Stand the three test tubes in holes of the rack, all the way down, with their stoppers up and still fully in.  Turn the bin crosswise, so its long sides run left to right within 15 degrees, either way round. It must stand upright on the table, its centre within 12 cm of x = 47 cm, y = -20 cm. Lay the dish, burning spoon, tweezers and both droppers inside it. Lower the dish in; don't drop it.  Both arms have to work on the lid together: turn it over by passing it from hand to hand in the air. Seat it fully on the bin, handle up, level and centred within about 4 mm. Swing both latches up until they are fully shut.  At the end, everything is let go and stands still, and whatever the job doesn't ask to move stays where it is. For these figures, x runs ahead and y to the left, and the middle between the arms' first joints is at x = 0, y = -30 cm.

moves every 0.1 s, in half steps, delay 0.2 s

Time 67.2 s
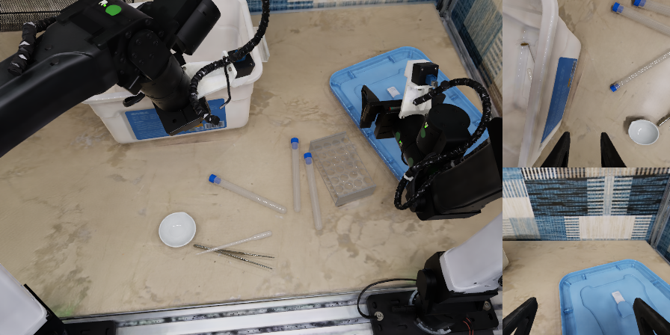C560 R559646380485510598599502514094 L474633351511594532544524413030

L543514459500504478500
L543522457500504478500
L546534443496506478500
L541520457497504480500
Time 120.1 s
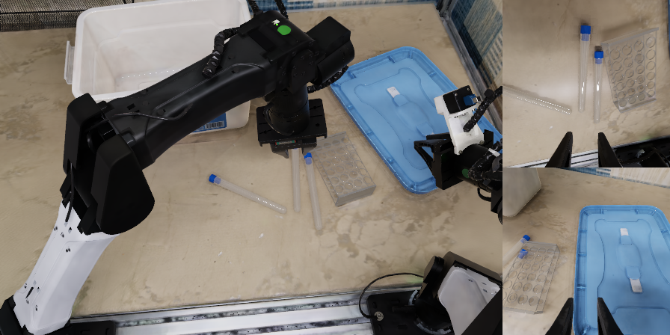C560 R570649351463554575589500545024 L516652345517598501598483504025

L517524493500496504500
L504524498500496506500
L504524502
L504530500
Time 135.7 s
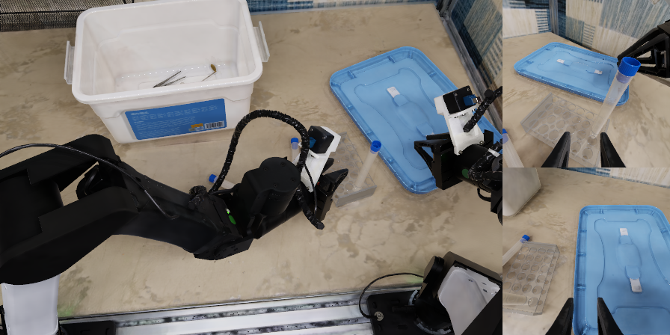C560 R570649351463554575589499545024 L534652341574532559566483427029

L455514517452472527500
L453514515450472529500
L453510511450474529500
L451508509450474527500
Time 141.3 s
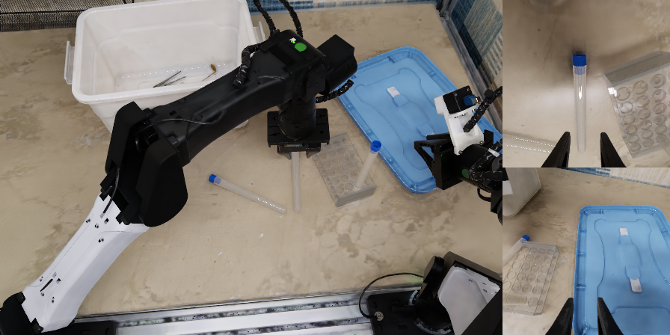C560 R570649351463554575589499545024 L518666354513599501599487498029

L498578496491500509500
L496576496491500509500
L498576494491500509500
L496572494491500509500
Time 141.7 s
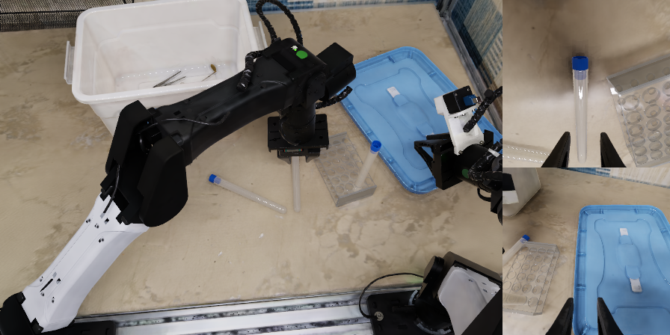C560 R570649351463554575589499545024 L518670354512599501599488499029

L495570492491500509500
L491568491491500509500
L491566489491500511500
L493558491491500509500
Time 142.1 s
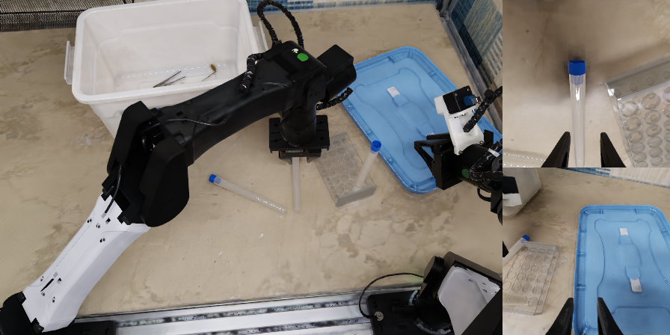C560 R570649351463554575589499545024 L519672354513599501599487499029

L494552494493500508500
L494546494493500508500
L494534496496500506500
L496518496
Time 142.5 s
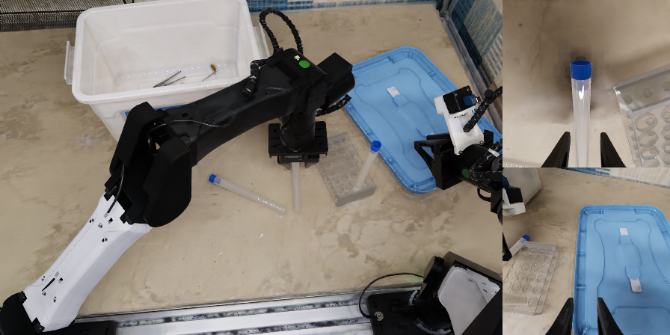C560 R570649351463554575589499545024 L518676354510599499599490499029

L498506498
hold
hold
L498502498498500500471
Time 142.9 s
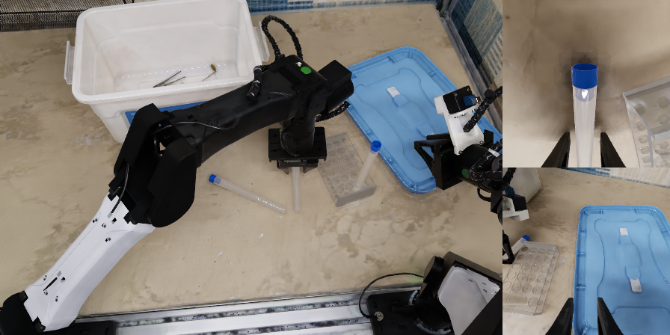C560 R570649351463554575589499545024 L518679354509600498600491499029

L498502498498500500471
L498502498498500500487
L498502496498500502487
L498502496498500502487
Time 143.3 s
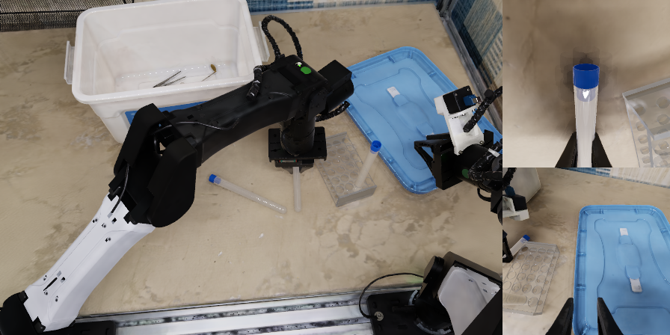C560 R570649351463554575589499545024 L518679354509600498600491499013

L496456498504500496490
L496410500509500489490
L496376502517502483490
L502346506526506476490
L513346515540512471490
L521366522548516469490
L528396524554522470490
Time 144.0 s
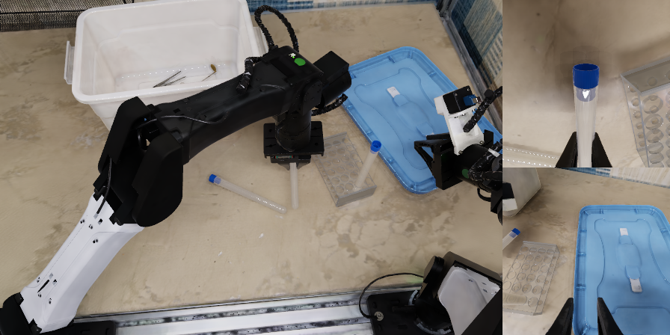C560 R570649351463554575589499545024 L516670352512599501599488499013

L538414527556524470490
L544416533560526468490
L549406540563526466490
L549394542567526463490
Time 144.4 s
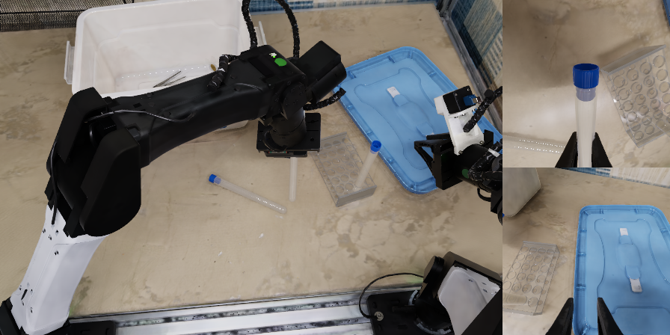C560 R570649351463554575589499545024 L516662352521596517597481488013

L551386542567526463490
L549382540569526463490
L553378540569526461490
L551378538569526461490
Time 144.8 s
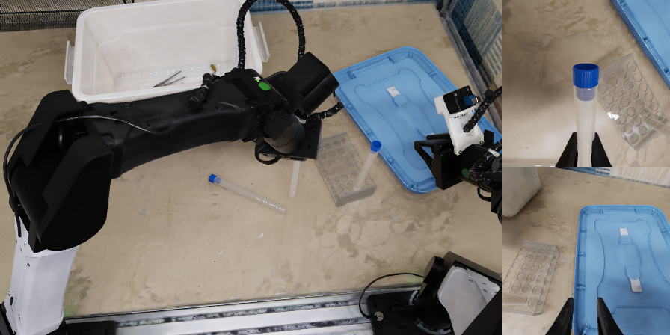C560 R570649351463554575589499545024 L519659354533589533593476472013

L549374538569526461490
L550368536569526459490
L550362534571526459490
L548356531571524459490
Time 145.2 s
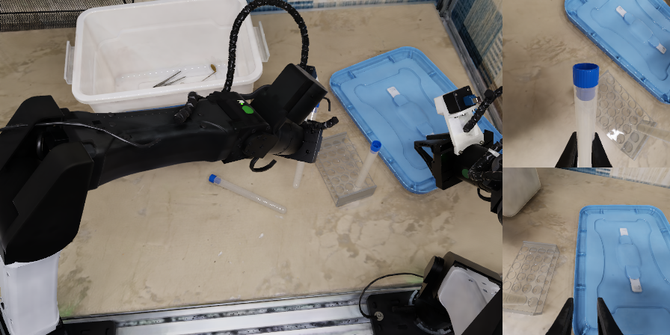C560 R570649351463554575589499545024 L522655357546576546586475456013

L548352529571526457490
L540362523559520462490
L537358521559520462490
L537354519561522460490
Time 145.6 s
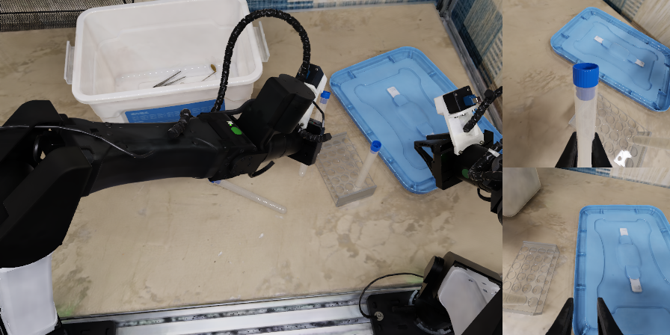C560 R570649351463554575589499545024 L526651360557561555578479441013

L535354517565524458490
L535352517567526457490
L533354518569526457490
L531362516569528457490
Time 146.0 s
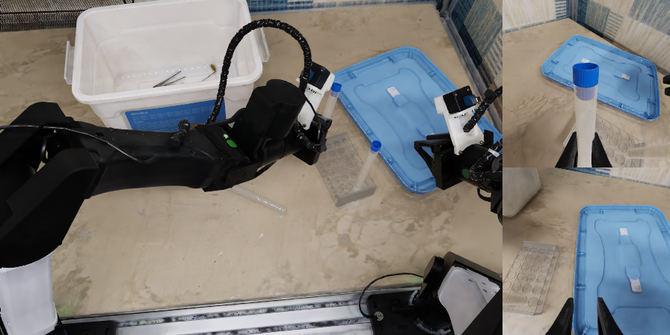C560 R570649351463554575589499545024 L530645361568545559570484431013

L529412510565526460490
L526460504561524466490
L518468497548518473490
L512464495538514477490
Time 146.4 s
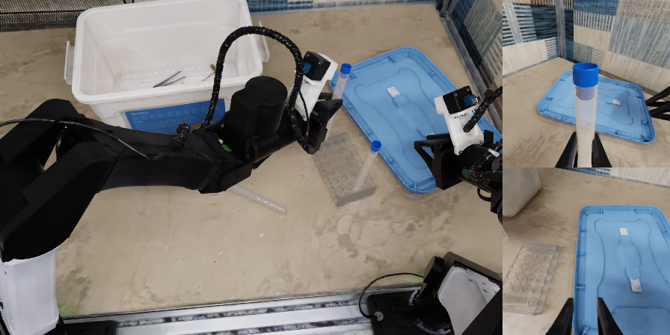C560 R570649351463554575589499545024 L533638364578521558561492421013

L508440495534510476490
L508436499530506474490
L504454498525504480490
L502466496521504483490
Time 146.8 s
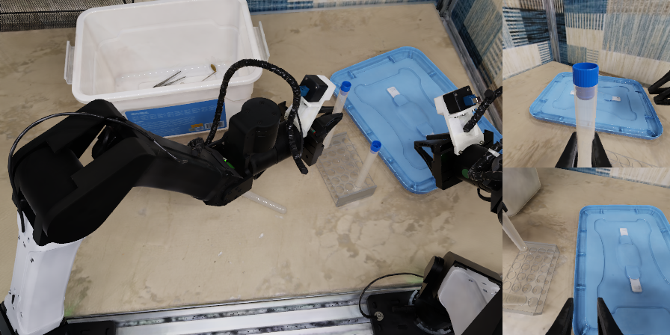C560 R570649351463554575589499545024 L535644364582514556557497418013

L502464496521504485490
L502460498521504485490
L502466498519504487490
L502472498517504487490
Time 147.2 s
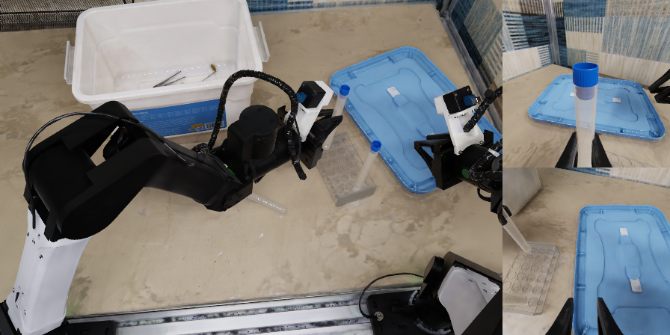C560 R570649351463554575589499545024 L535646364582511556556497417013

L502478496515504489490
L502476496515504491490
L502474496513504493490
L502470494513504493490
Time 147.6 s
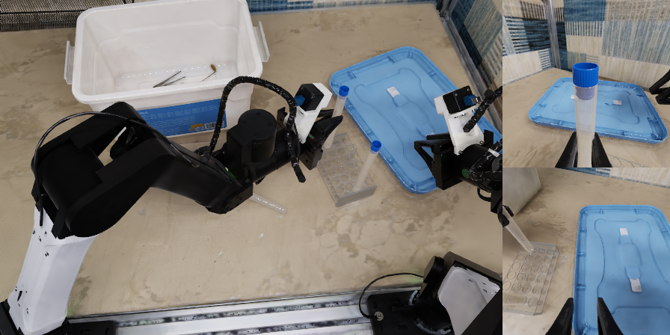C560 R570649351463554575589499545024 L535647364582508556556498417013

L502462496513504491490
L502460496513504491490
L502460496513504491490
L502460496513504491490
L500464498513504491490
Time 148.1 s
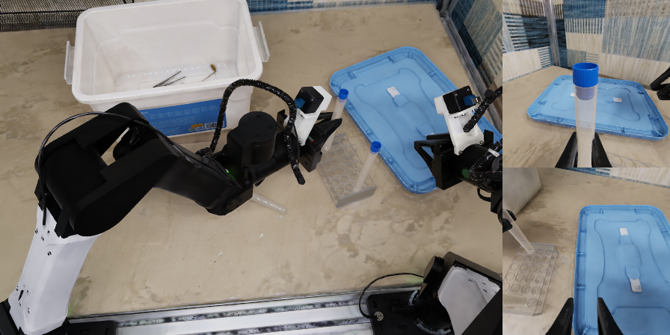C560 R570649351463554575589499545024 L535649364583508556556498417013

L500468498509502493490
L498476500506500494490
L498486500
L500488500
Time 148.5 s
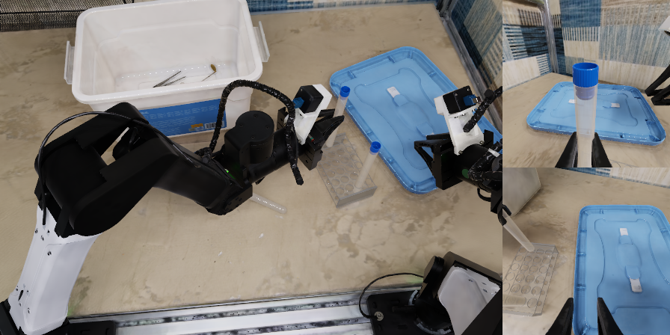C560 R570649351463554575589499545024 L536645364584504554554500416013

L500492502
L500492502
L500494502
L500494502
L500494502
L500494502
L500494502
L500494502
L500494500
L500494502
L500494502
L500496502
hold
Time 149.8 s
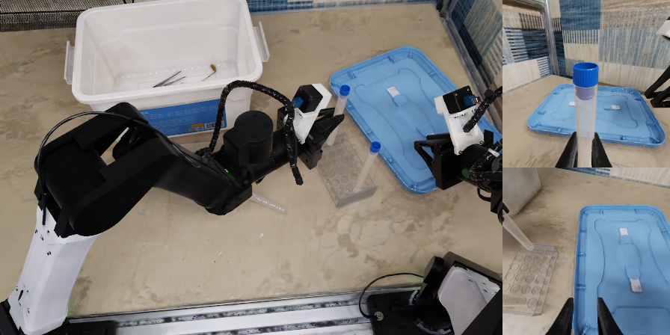C560 R570649351463554575589499545024 L535644364584502554554501416013

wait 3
L498506498
L496512494
L496526494
L496536494
L496544494
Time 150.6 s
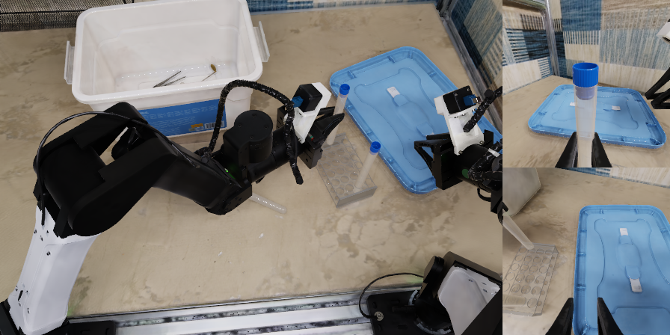C560 R570649351463554575589499545024 L535644364584502555555501416013

L496548494
L498560494
L498570494496500506490
L498574494496500506490
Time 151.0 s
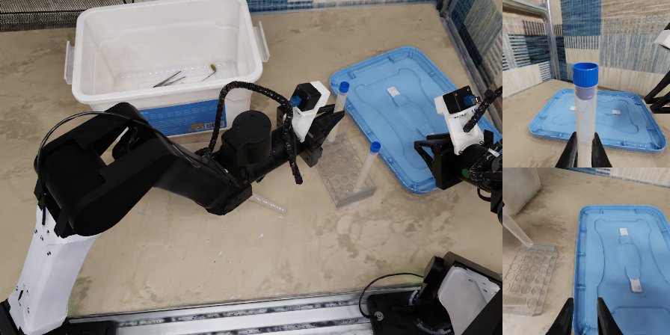C560 R570649351463554575589499545024 L535642364584499555555501416013

L496574494496502506490
L496570494496502506490
L499564492496502506490
L499560492496502506490
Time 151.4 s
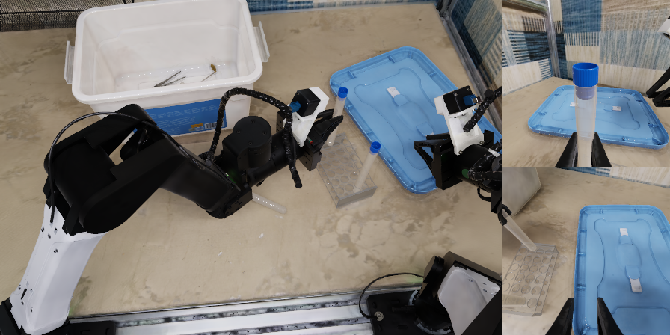C560 R570649351463554575589499545024 L535646364583499555555501417013

L498560494494502506490
L498560494493502508490
L498560494493502508490
L498560494493502508490
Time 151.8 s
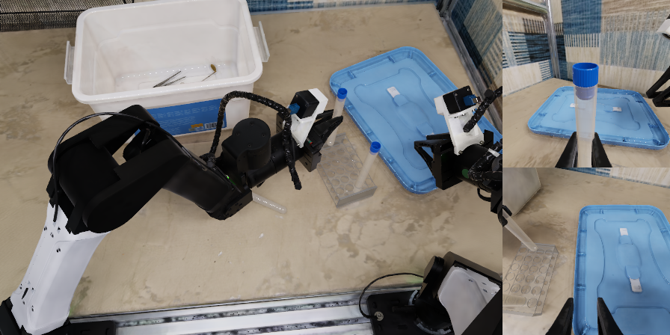C560 R570649351463554575589499545024 L535646364583498555555501417013

L498560494493502510490
L498558494491502511490
L498558494489502513490
L500558494489502513490
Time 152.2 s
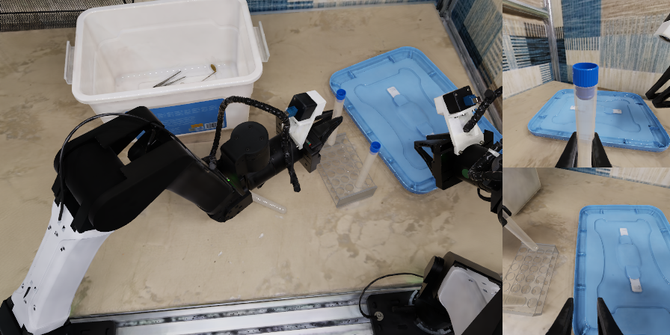C560 R570649351463554575589499545024 L535646364583494555555502417013

L500556494487502513490
L500556496487502515490
L500556496487502515490
L500556496487502515490
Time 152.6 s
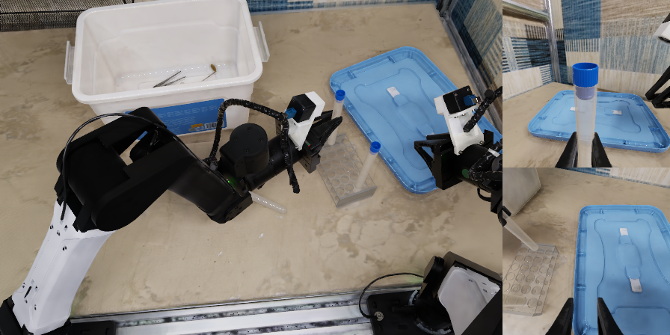C560 R570649351463554575589499545024 L535646363583493555555502417013

L500538496487502515490
L500520496487502515490
L500502496487502515490
L498486494487502515490
L498486494489502511490
L500486496493502508490
L502478498
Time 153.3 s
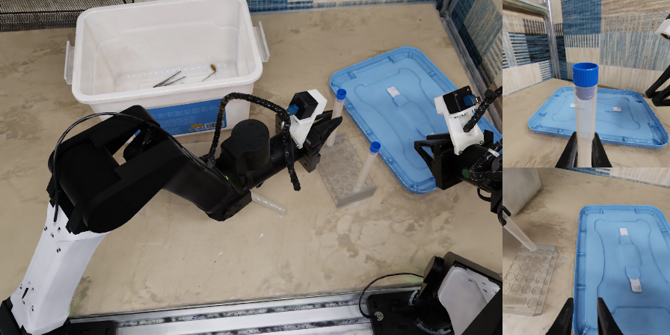C560 R570649351463554575589499545024 L535647363583499555555501417013

L504448500507500492490
L504430500511500487490
L504430500511500487490
L502432502511500487490
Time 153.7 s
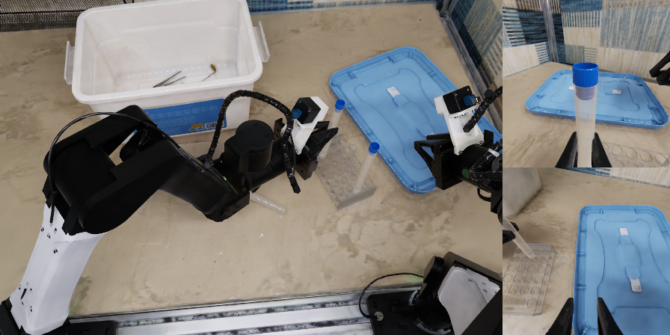C560 R570649351463554575589499545024 L534654363583510555555500416013

L502432504511500487490
L502440502511500487490
L504456502509500489490
L504472502507500492490
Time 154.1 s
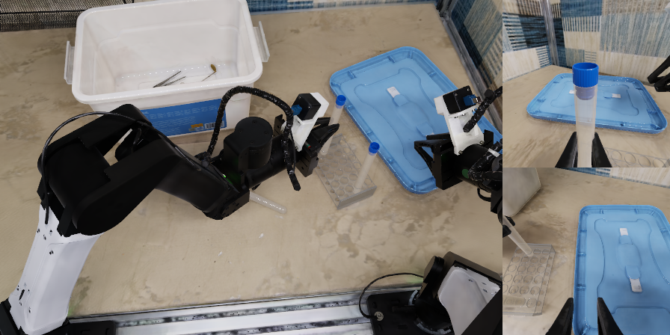C560 R570649351463554575589499545024 L534650363583508555555500416013

L502482502504500494490
L502486502
L502490502
L502494502
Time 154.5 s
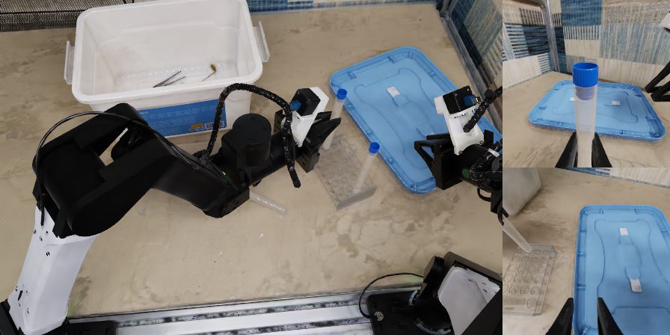C560 R570649351463554575589499545024 L534646363583504555555500416013

hold
L500504500
L500506498
L500506500
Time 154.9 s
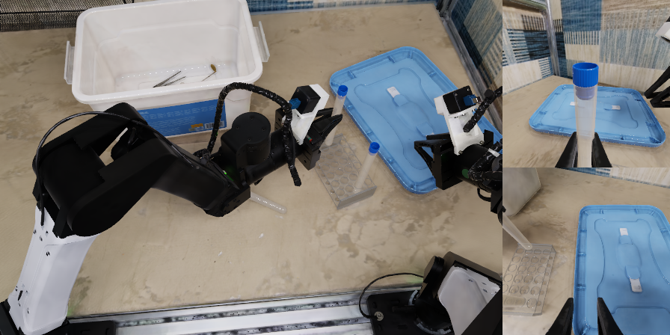C560 R570649351463554575589499545024 L535644363583502555555501417013

L500506500
L500506500
L500506498
L500506498
L500506500
L500506500
L496508496
L493508489
L493508489
L493508491
L492506493
L494504494
L494504494
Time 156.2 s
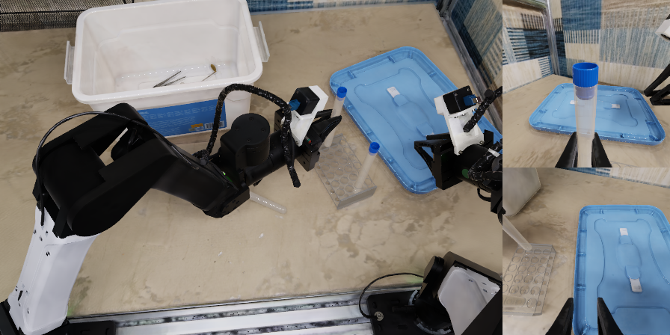C560 R570649351463554575589499545024 L534645363584502555555501416013

L494504496
L494504496
L496498498
L498496498
L500494500
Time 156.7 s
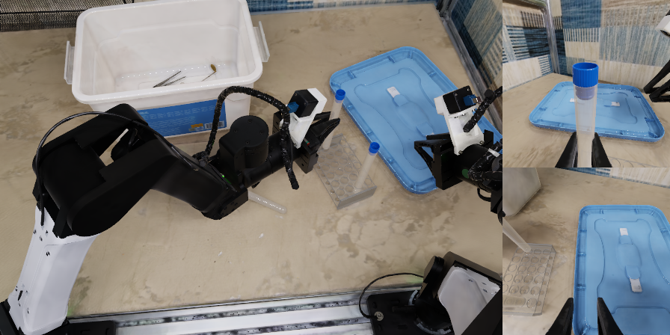C560 R570649351463554575589499545024 L534646362583503555555501416013

L500492500
L500494500
L500496500
hold
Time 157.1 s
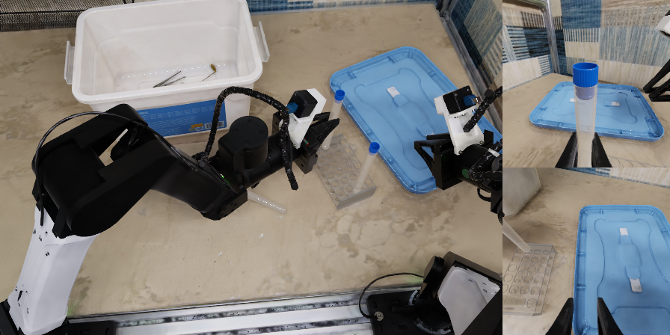C560 R570649351463554575589499545024 L533646362584503555555501416013

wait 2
L500508500
L500514498
L500520498
L500528498
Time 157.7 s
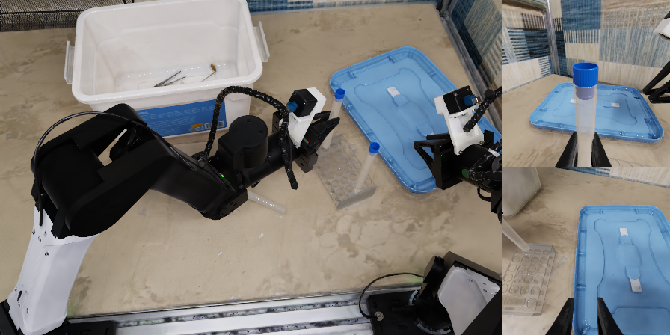C560 R570649351463554575589499545024 L533645362584502555555501416013

L502538500
L502550502
L504558502496500506490
L504566502493500508490
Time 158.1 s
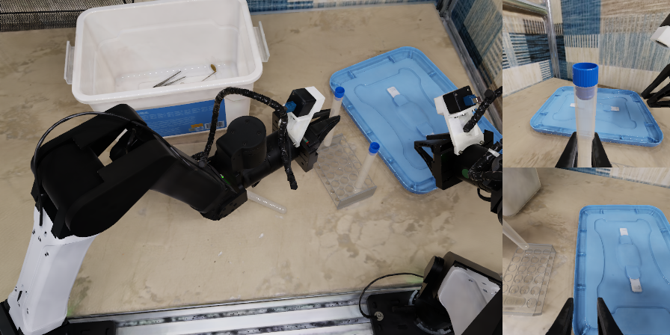C560 R570649351463554575589499545024 L533643362584499555555501416013

L504566504493500508490
L504562504496500506490
L504562504496500506490
L504558504496500506490
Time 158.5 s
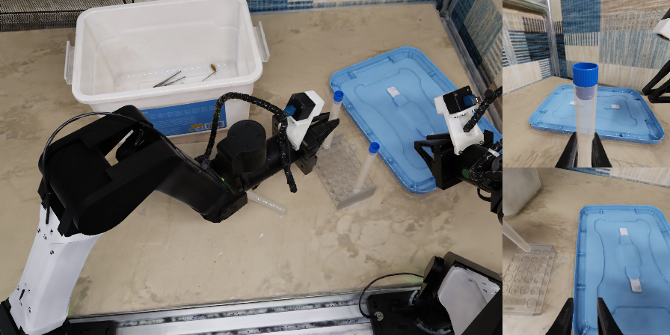C560 R570649351463554575589499545024 L533646362584499555555501416013

L504550504496500506490
L504542504
L504538504
L504540504496500504490
